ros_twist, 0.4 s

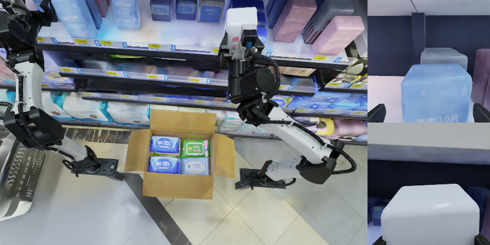R 319 -156 553, 96 2 28, 0 -100 5, 71. L 484 531 500, 98 1 19, 1 -100 0, 93. Camera -149 -21 966, 39 1 -92, 7 -100 2

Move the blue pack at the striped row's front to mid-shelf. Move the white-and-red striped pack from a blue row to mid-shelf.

right_twist: {linear: {x: 0.032, y: 0.116, z: -0.005}, angular: {x: -0.02, y: 0.00, z: -0.01}}
right_gripper: {position: 0.060}
left_twist: {linear: {x: -0.001, y: 0.000, z: 0.000}, angular: {x: 0.00, y: 0.00, z: 0.00}}
left_gripper: {position: 0.094}
